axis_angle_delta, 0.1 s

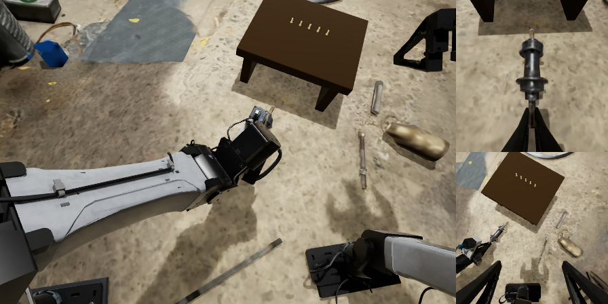R 277 -354 511, 50 -1 -87, -1 -100 1, 95. L 265 -116 235, 49 -41 -77, -59 -80 5, 10. Camera 58 -2 745, 38 -12 -92, -14 -99 7

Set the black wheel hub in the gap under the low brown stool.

left position: 2.4 0.5 1.3; rotation: -0.01 -0.70 0.71 7.5; gripper: 0.0
